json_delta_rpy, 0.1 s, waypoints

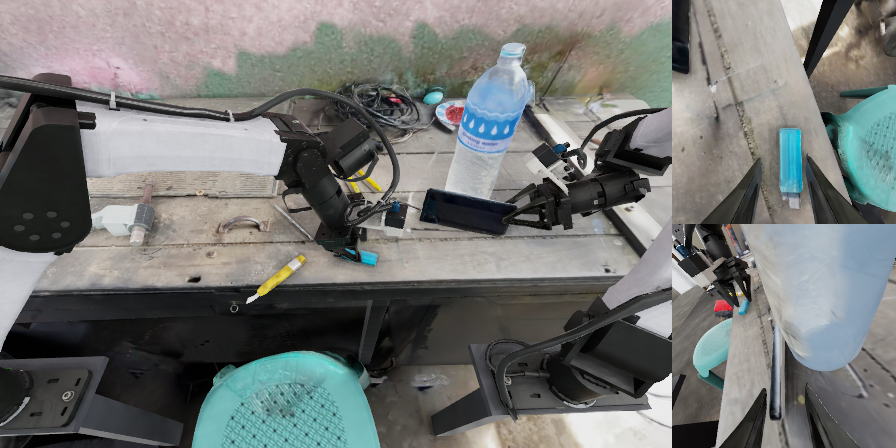R 287 -407 46, 12 88 -47, 91 -28 -31, 36. L 228 -112 28, -12 -45 -89, -95 31 -3, 42. Camera -95 -56 483, 64 -3 -77, -3 -100 1

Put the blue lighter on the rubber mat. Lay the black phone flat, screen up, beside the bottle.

{"right": {"position": {"x": -7.9, "y": 6.7, "z": -0.4}, "rotation": {"roll": 0.7, "pitch": 2.8, "yaw": 0.2}}, "left": {"position": {"x": -2.9, "y": 7.8, "z": -11.7}, "rotation": {"roll": 2.2, "pitch": 1.0, "yaw": 1.3}, "grip": 0.45}}
